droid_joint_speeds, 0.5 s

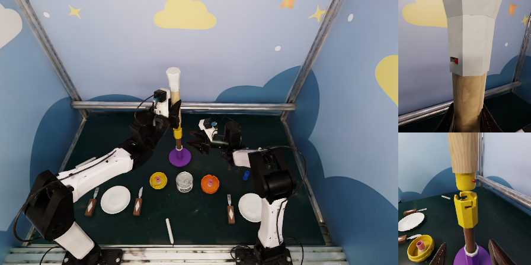R joints 15 115 62 43 -61 -4, 426 -40 181, 23 97 -8, 97 -24 -8, 50. L joints -35 95 72 29 -13 0, 447 18 368, 91 -40 8, -40 -91 1, 31. Camera -125 -53 885, 64 -2 -77, -1 -100 2

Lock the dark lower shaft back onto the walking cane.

[0.00, 0.01, 0.00, 0.01, -0.01, 0.01, 0.48, 0.00, 0.00, 0.00, 0.00, 0.00, 0.00, 1.00]
